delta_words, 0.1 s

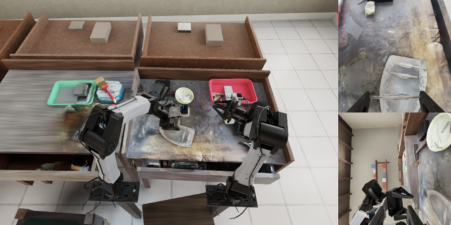R 217 757 557, -87 0 49, -2 100 -4, 32. L 39 809 493, 66 75 0, -10 9 -99, 68. Camera 917, 0 83 56, 100 0 0

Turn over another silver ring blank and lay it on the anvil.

R right 7 down 1 away 4 cw 2 open 1 L left 8 down 24 near 7 cw 2 tipleft 14 close 12
